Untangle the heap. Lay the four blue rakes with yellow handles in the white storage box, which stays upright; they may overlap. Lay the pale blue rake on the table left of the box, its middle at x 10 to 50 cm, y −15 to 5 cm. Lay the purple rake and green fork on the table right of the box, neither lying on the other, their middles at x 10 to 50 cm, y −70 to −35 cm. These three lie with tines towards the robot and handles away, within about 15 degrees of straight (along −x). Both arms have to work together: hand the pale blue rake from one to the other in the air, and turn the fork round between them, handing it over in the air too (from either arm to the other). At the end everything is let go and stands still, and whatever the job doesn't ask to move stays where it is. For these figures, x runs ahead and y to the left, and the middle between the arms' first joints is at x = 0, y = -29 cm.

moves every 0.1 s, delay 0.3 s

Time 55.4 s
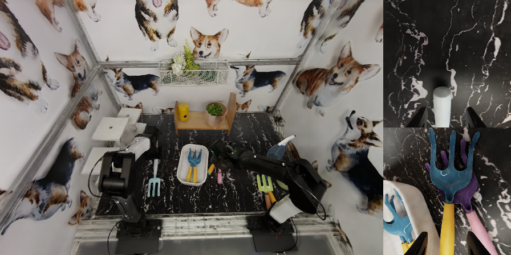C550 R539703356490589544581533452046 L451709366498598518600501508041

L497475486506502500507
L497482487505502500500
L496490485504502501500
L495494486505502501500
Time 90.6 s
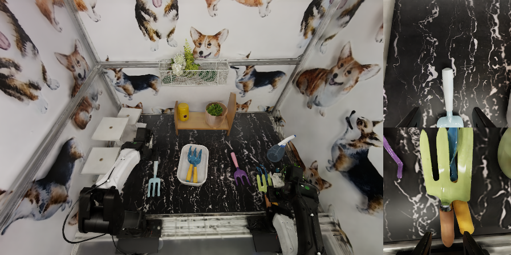C550 R601707312500598520600501496033 L449691358499591542600500502056

R504522498493501497500 L530475491519515492500
R506518500497502497500 L533475491520517491500
R506516501499503497500 L534475492521517491500
R505515501499503497500 L533475493521517491500
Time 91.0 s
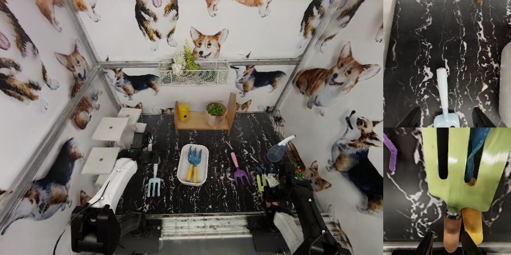C550 R600714311498600508600502500033 L454685354507584554600496494056

R505515501499503497500 L534475492522518491500
R504514500499502497500 L534475492522518491500
R504514499499502498500 L535474492523518491500
R504511498499502498506 L535474492523518491500
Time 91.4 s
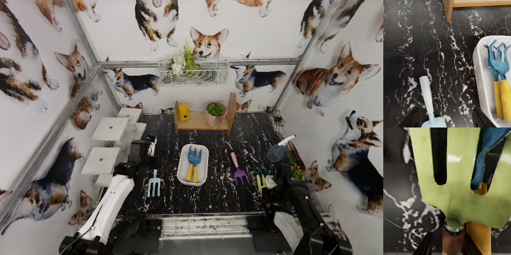C550 R601719311499600507600501500033 L462678350522570567597491477056

R504509498499502498506 L535473492523518490500
R504506498499502498505 L534472492524518490500
R504506498498502497500 L534472491524518490500
R505507498498502497494 L534471490525518490500
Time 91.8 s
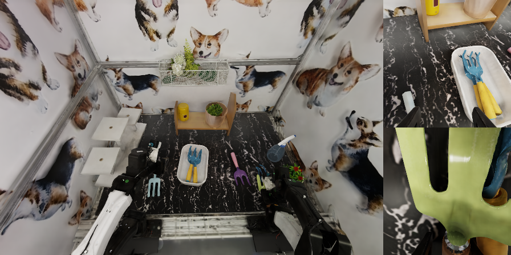C550 R600722311498600507600502500038 L472672346541551576590489458056

R505506498498502497494 L534471489525518490500
R505506498499502498464 L534470488526518490500
R503506498499502499468 L533470487526518490500
R502506497498502499480 L533470486527518490500
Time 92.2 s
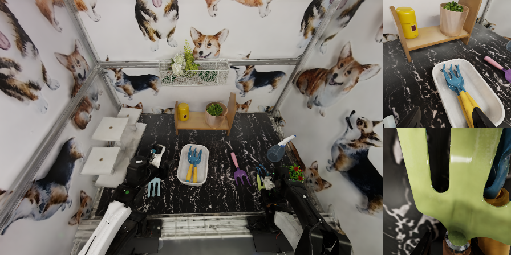C550 R601722311499600507600501500033 L480668342555534576583492445056

R502506497498502499480 L532469485527517489500
R502502498499502499480 L532469484528517489500
R502497499 L530469483528517489500
R502488500500501500490 L529471482528517489500
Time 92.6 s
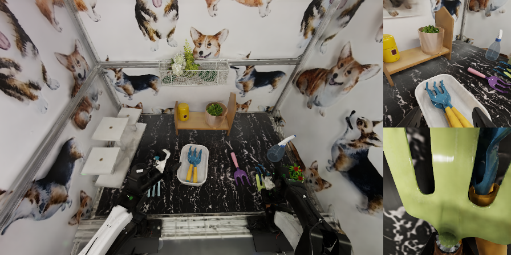C550 R601722311500600507600500500021 L489664338569514571572498431056

R502479501501501500490 L528471481529517488500
R502469504 L527470479529516487500
R500463506 L524469478529515487500
R498460509 L517467479526512488500
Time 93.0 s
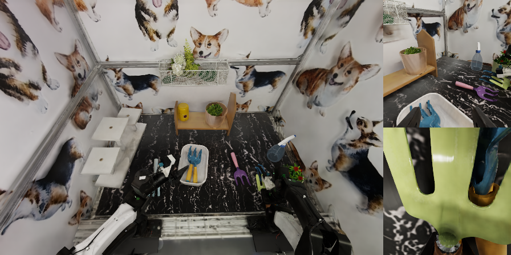C550 R601721311500600507600500500021 L498662335580496560560507420056

R496460510 L510465480524510488500
R493460514498501501490 L504470484519506490500
R490461517499501501490 L502479487513504493500
R491468514 L500487489509503496500
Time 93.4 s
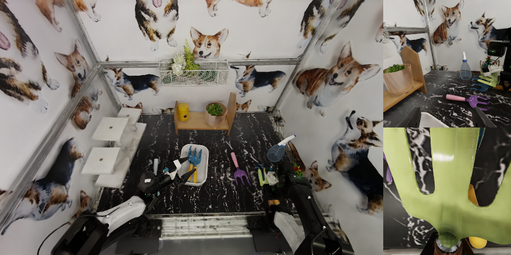C550 R601709315500599511600500501021 L505660332586482548551517416056

R491472513501503500490 L500492491506503498500
R492476511501503500490 L501496493504502499500
R493477512501503499490 L501498494502502499500
R495479512502503499490 L501499495
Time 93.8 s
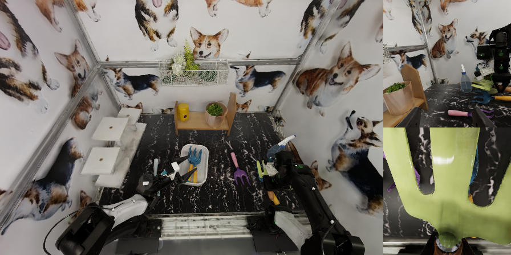C550 R598700322499599513600501504021 L506655330586473544550522416056

R497482511502503499490 L501499495
R499487506501503499490 L501499495
R500487505501503498490 L501500495
R500487506501502498490 L501500495
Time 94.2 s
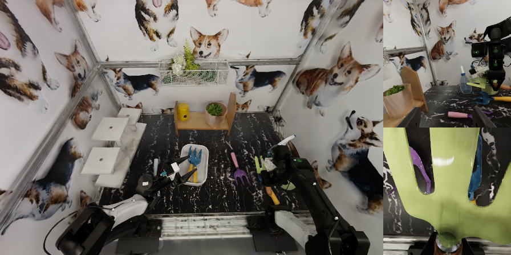C550 R595695325498599513600502505021 L506655330586472543549523416056

R500486507501502498490 L501501495
R500486508501502498490 L501501495
R500486508502502498490 L501500495
R500488507502502498490 L501501496
